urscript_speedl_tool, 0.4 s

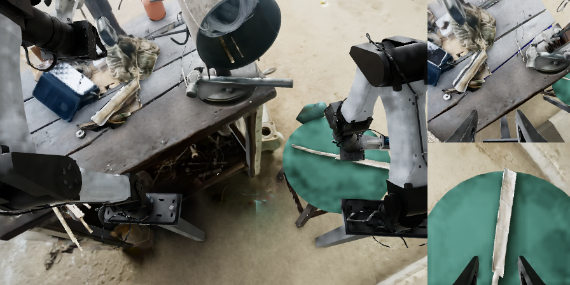R 354 905 350, 46 89 2, -14 9 -99, 45. L -329 402 423, 4 89 46, 100 -1 -7, 44. Camera 708, -14 90 42, 99 15 0

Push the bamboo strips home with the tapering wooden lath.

speedl(in_tool([-0.004, 0.002, 0.020, -0.05, -0.02, 0.07]), a=5) # right
rq_move(132) # right
speedl(in_tool([0.000, 0.000, 0.000, 0.00, 0.00, 0.00]), a=5) # left
rq_move(133) # left
